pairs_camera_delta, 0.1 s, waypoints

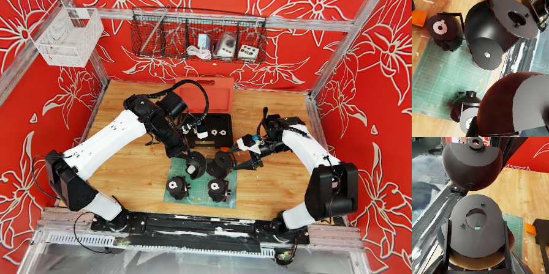R 97 78 763, -91 36 20, -22 -83 50, 59. L -62 65 742, 47 61 64, 26 60 -76, 5. Camera 897, 2 -54 -84

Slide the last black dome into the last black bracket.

R: position x=-1 y=+3 z=-14 rotation rx=-2.2 ry=-1.6 rz=+2.0 grip=-11 | L: position x=-1 y=+0 z=+1 rotation rx=+0.0 ry=+0.3 rz=+0.0 grip=-5
